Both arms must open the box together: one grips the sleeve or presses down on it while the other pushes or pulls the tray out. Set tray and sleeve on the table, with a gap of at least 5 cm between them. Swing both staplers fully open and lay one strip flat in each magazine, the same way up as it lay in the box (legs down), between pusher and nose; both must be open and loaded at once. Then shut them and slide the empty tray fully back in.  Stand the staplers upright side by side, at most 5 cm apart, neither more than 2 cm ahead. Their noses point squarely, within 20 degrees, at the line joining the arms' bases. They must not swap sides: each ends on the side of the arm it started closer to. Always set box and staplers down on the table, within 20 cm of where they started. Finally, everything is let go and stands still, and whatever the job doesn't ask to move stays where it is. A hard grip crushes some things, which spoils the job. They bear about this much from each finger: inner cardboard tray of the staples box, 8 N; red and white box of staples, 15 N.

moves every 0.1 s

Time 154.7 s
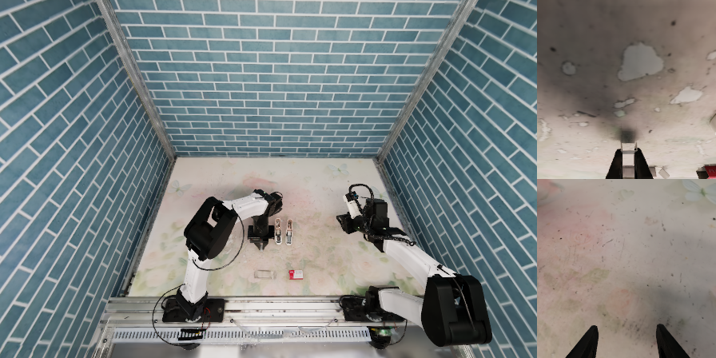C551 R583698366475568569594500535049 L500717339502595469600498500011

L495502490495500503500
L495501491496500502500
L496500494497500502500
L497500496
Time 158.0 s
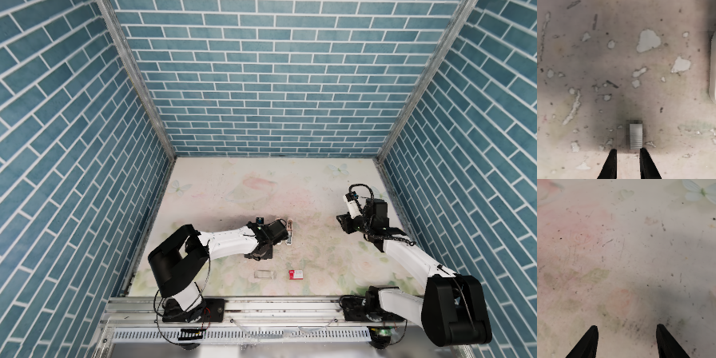C551 R583698366475568569594500535049 L497715335496596527600505498020

L506491510507499496500
L505491508507499496500
L504493506505499497500
L503495504503499498500
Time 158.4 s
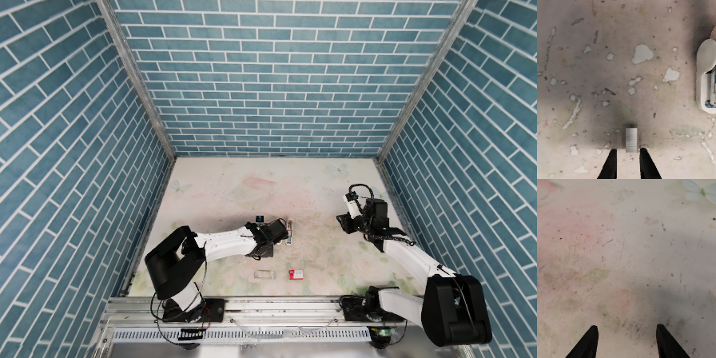C551 R583698366475568569594500535049 L498713337498595532600502499020

L502498502
hold
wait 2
L501502500
L501503501
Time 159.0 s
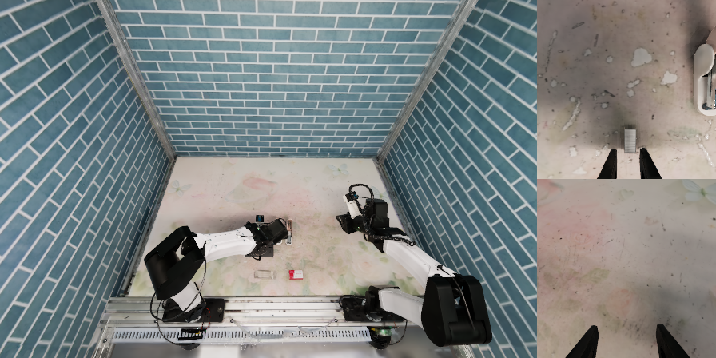C551 R583698366475568569594500535049 L498713337499594533600501500020

L502505501
L501506501
L500510500
L499513499
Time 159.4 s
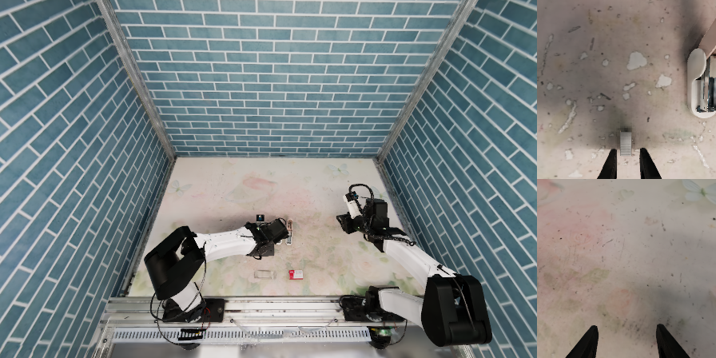C551 R583698366475568569594500535049 L499713338500594534600500500020

L498514499
L498515498
L498515499
L498515498
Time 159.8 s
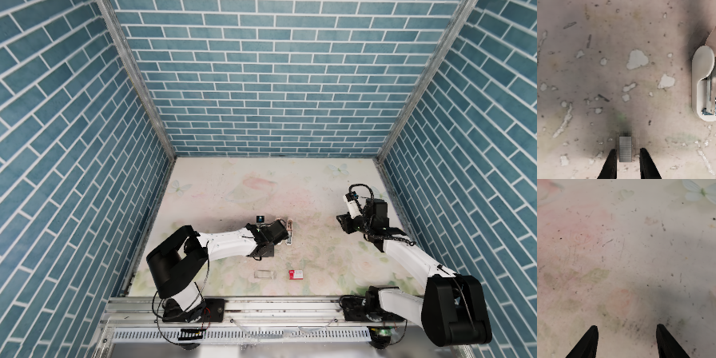C551 R583698366475568569594500535049 L499715338500594534600500500020

L498514498
L498512498
L498510499
L498509498
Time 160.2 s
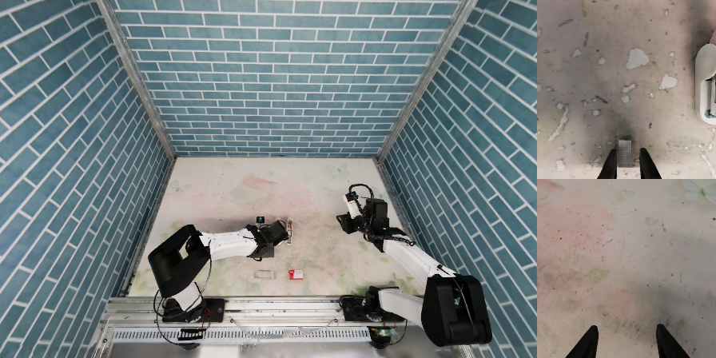C551 R583698366475568569594500535049 L499716338501594534600499500020

L497509498
L497509498
L497509497
L497507498
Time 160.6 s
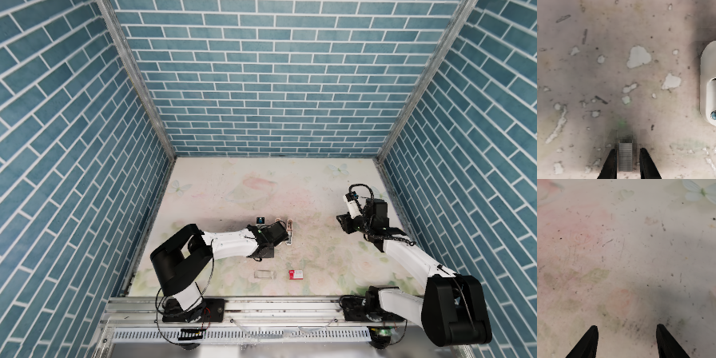C551 R583698366475568569594500535049 L499717338500594533600500500020

L498504498
hold
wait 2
L500500500500500500495
L500500500500500500495
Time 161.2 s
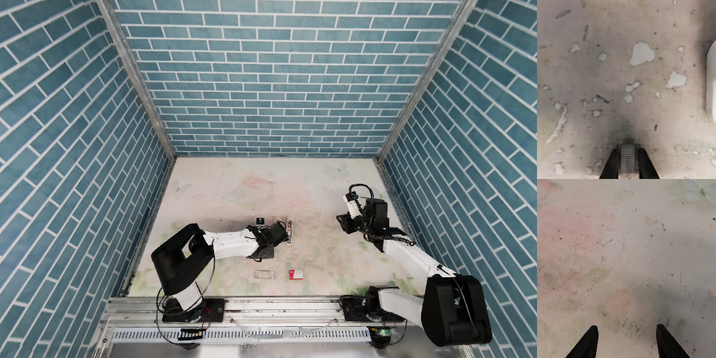C551 R583698366475568569594500535049 L499718338499594533600501500016

L500500500500500500495
L500500500500500500495
L500500500500500500495
L500500500500500500495
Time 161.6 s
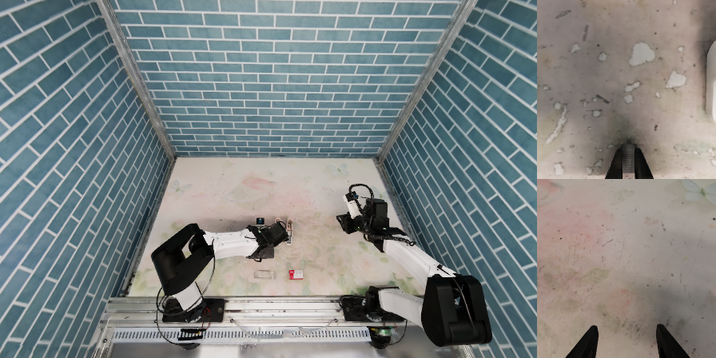C551 R583698366475568569594500535049 L499718338499594533600501500011

L500500500500500500495
L500500500500500500495
L500500500500500500495
L500498500500500500508
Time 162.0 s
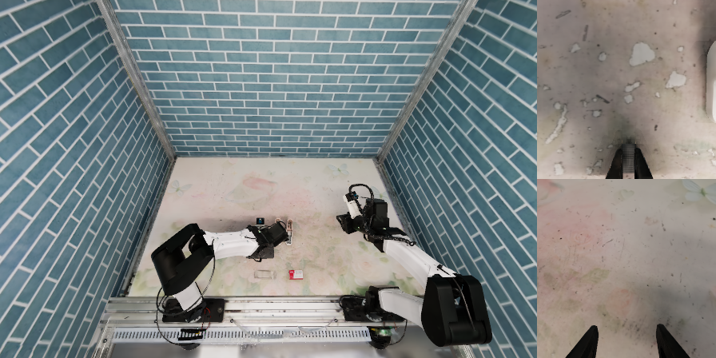C551 R583698366475568569594500535049 L499718338499594533600501500010

L500495500
L500488500
L500481500
L508472503508500497500
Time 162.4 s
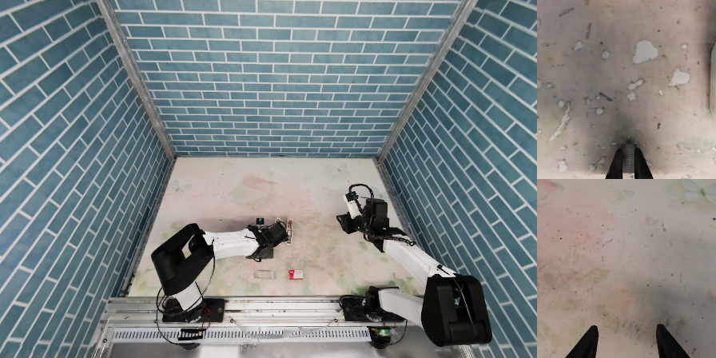C551 R583698366475568569594500535049 L498718337498595532600503500011

L517464507516500495500
L527463512522500492500
L532467518525498492500
L535472524527497491500
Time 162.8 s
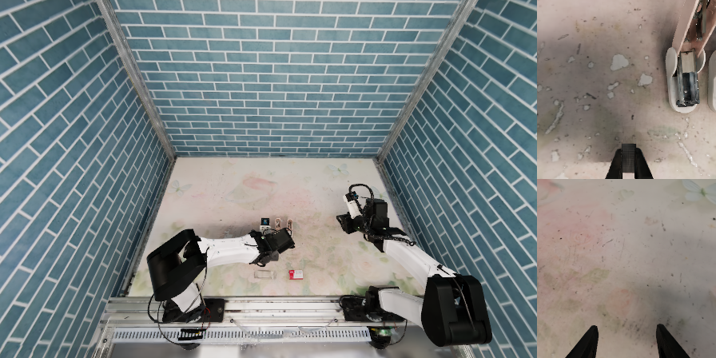C551 R583698366475568569594500535049 L504711337502588547600500497011

L538474528529496490500
L529480524522496491500
L527483525518496492500
L525483525514497493500
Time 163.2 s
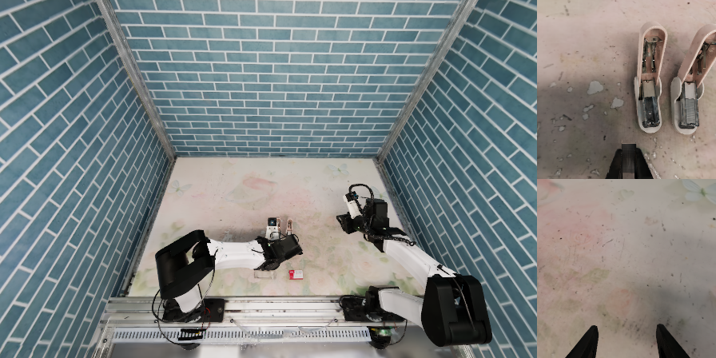C551 R583698366475568569594500535049 L512709342505578562600496497011

L526485524513497494500
L521485519510498494500
L517487518508499495500
L514488516506499496500
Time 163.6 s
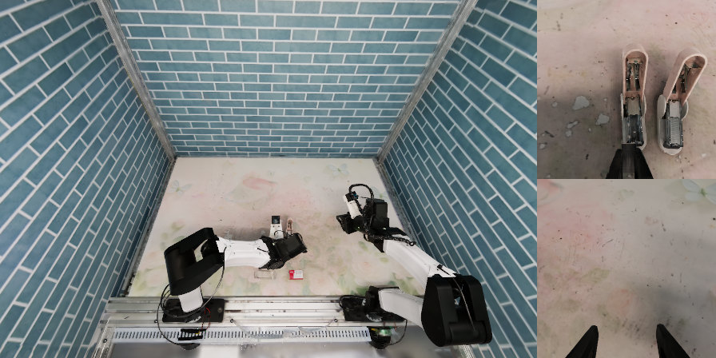C551 R583698366475568569594500535049 L516709345506574567600493498011

L514490517505500497500
L513490517504500497500
L510490516504500497500
L508491516504499497500
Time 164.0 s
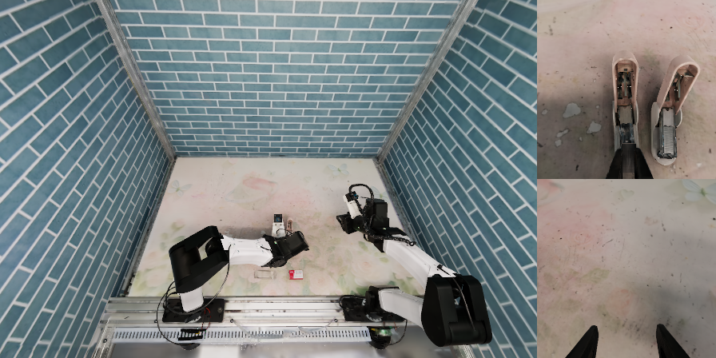C551 R583698366475568569594500535049 L518710347507573568600493498011

L507492516503500498500
L507492515503500498500
L507491513503500497500
L508490510503500497500
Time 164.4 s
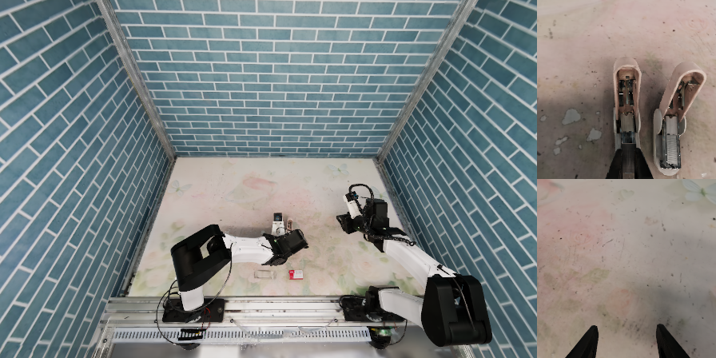C551 R583698366475568569594500535049 L517710349506573568600493498011

L508490509503500497500
L507490508503500497500
L507490508503500497500
L506491507502500498500
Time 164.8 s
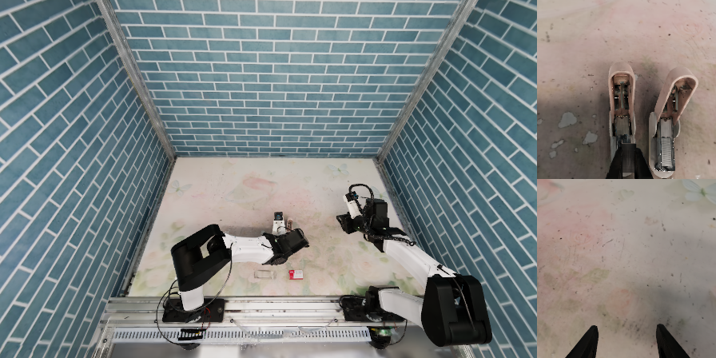C551 R583698366475568569594500535049 L519709350507572569600492498011

L504493505
L501496503
hold
hold
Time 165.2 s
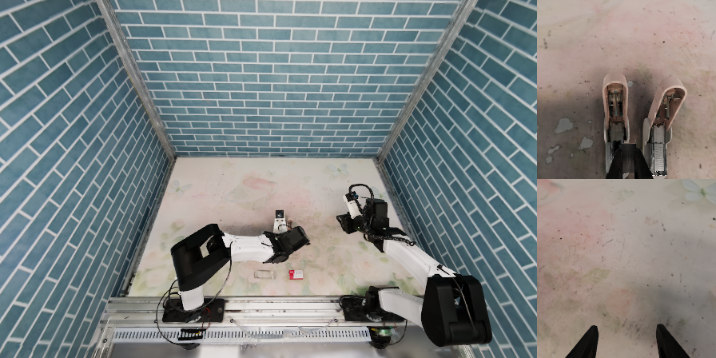C551 R583698366475568569594500535049 L520708351508571570600490498011

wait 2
L498505500
L498509501
L498509501
L497512500
L496513498
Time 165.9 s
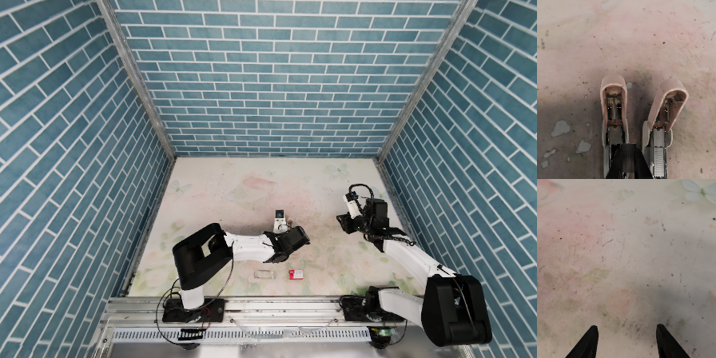C551 R583698366475568569594500535049 L520709352509571570599490498011

L496512498
L496511498
L496509498
L496508498
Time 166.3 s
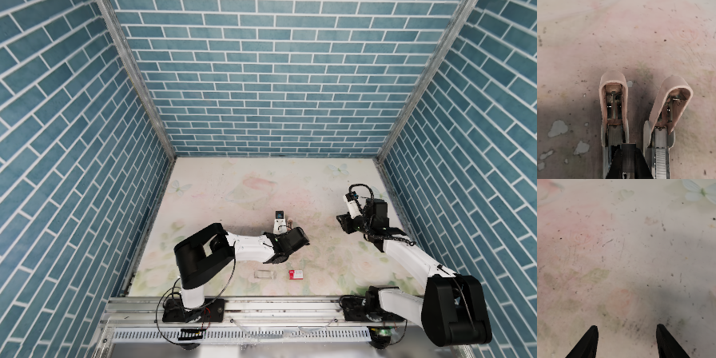C551 R583698366475568569594500535049 L520710352509571570599490498011

L495508497
L495507498
L495507498
L494507497
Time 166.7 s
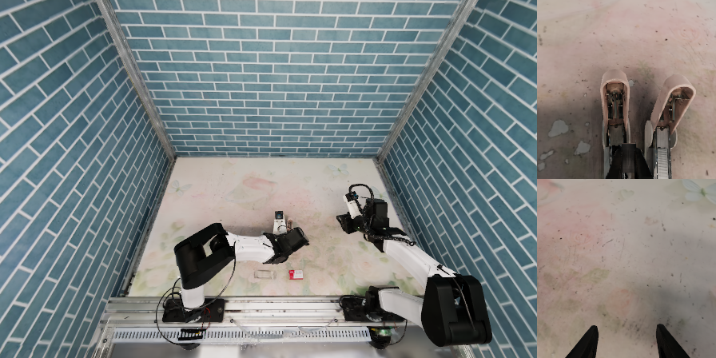C551 R583698366475568569594500535049 L520711352509571570599490498011

L493506497
L494504498
L493502499
L494501499
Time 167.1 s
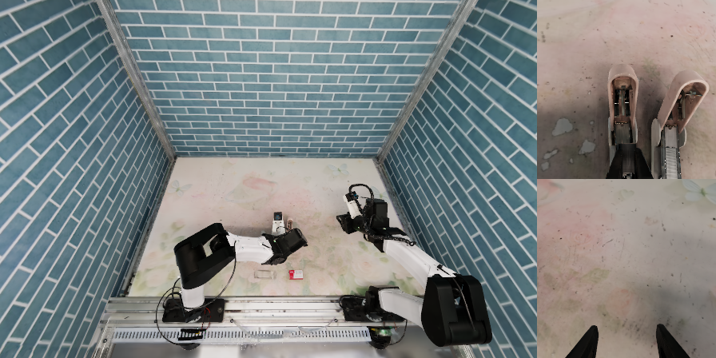C551 R583698366475568569594500535049 L518712352508571570600491498011

L495500498
L495500497
L495500497
L495500497
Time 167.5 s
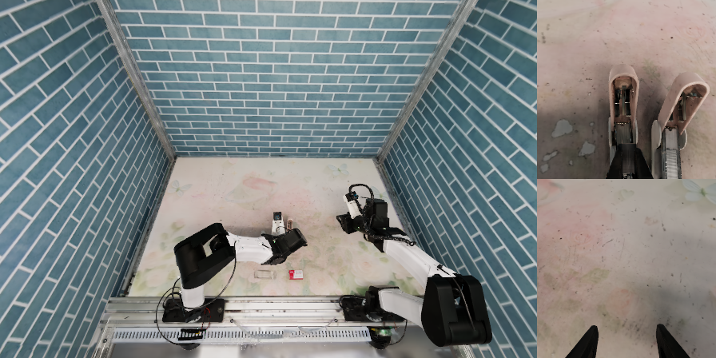C551 R583698366475568569594500535049 L518712352508570570599490498011

L495500497
L495500497
L497500497
L499499498
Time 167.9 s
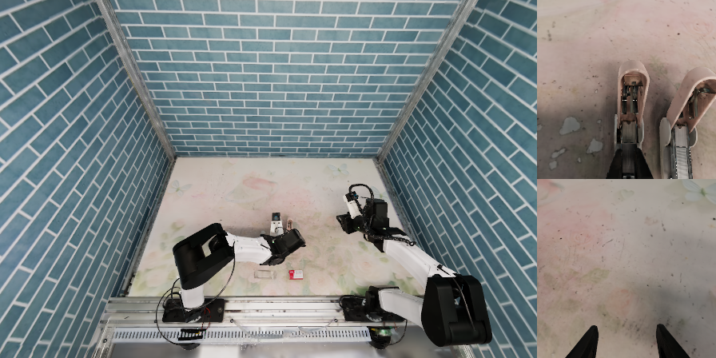C551 R583698366475568569594500535049 L516713352507571570600492499011

L502497499
L503497500
L503498500
L503498500
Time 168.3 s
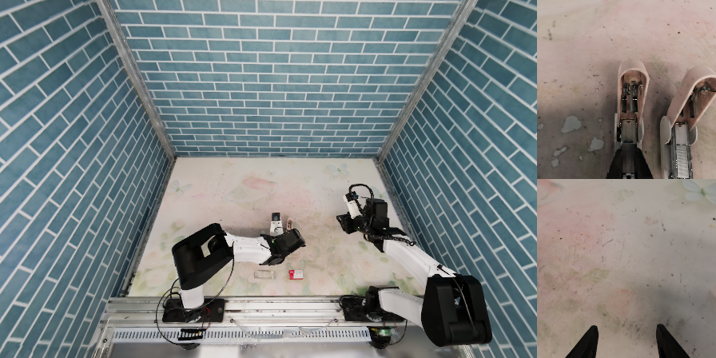C551 R583698366475568569594500535049 L516713351507572569600492498011

L503498501
L503498501
L502498501
L502498501
L502498501
L502498501
L502498501
L502498501
L502498501
L502498501
L502498501
L502498501
L502499501
L501499501
hold
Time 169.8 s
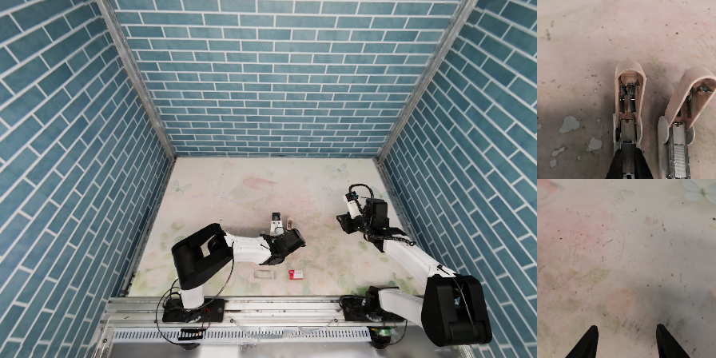C551 R583698366475568569594500535049 L517712351508572569600491498011

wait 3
L501500499
L502501499
L502501498
L501501496
L500502494
L500502494
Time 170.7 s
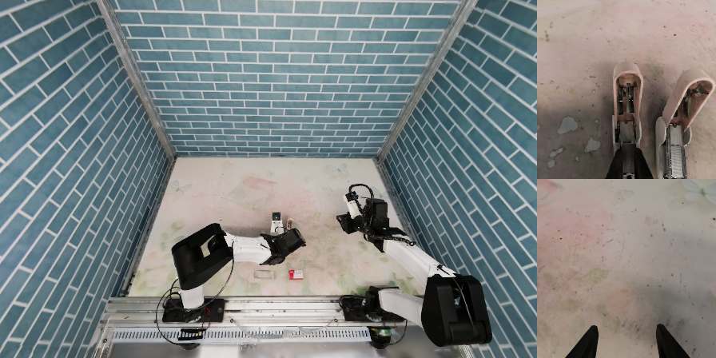C551 R583698366475568569594500535049 L517712351508571570600491498011

L499502492
L498502492
L497502494
L496503495
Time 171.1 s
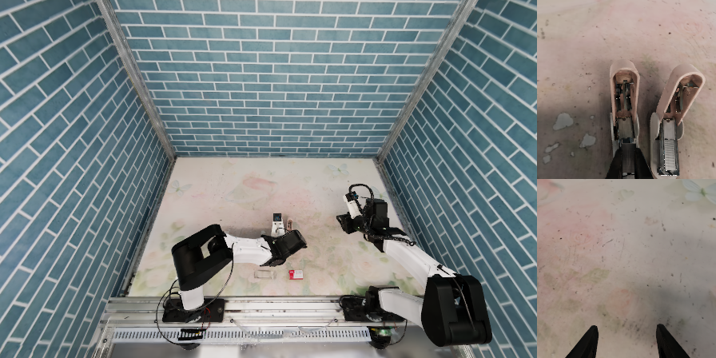C551 R583698366475568569594500535049 L518712350509571570599489497011

L495503496
L495503496
L495503496
L495503497
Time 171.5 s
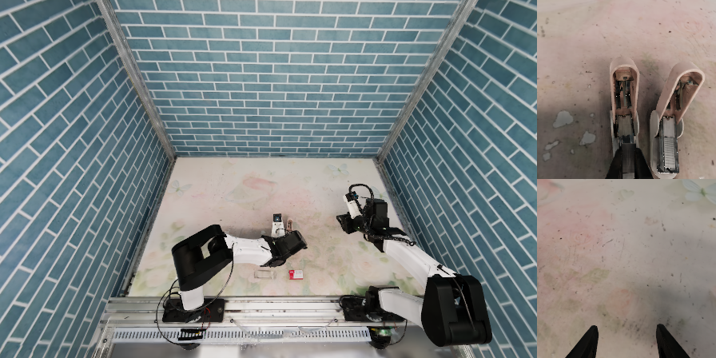C551 R583698366475568569594500535049 L518712350509571569599490498011

L494503498
L495502499
L496503499
L497503499
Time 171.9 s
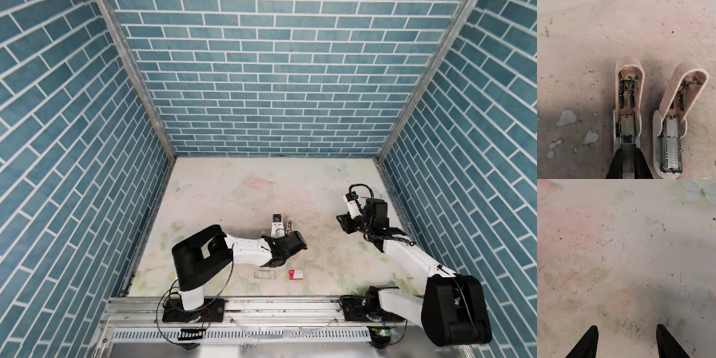C551 R583698366475568569594500535049 L518712350508571570600490499011

L497502499
L498502499
hold
hold
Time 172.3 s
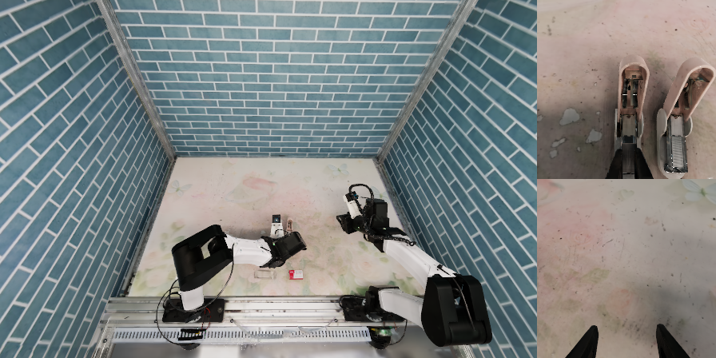C551 R583698366475568569594500535049 L517713349507571570600491499011

hold
hold
L501500500500500499514
L501500500500500499506
hold
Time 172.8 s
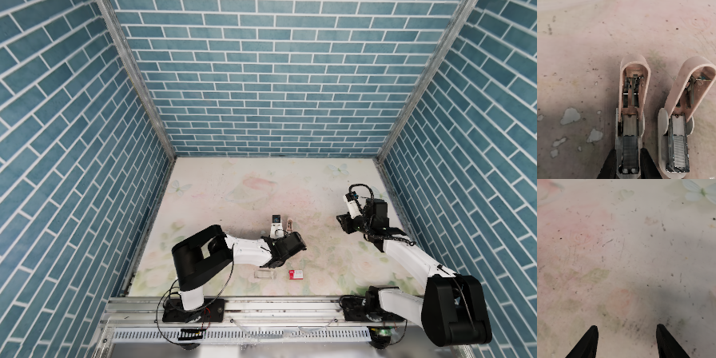C551 R583698366475568569594500535049 L517713349507572570600492499019

L502499501
L502499501
L502499501
L502499501
L502496501
L501493500
L502488500492501501500
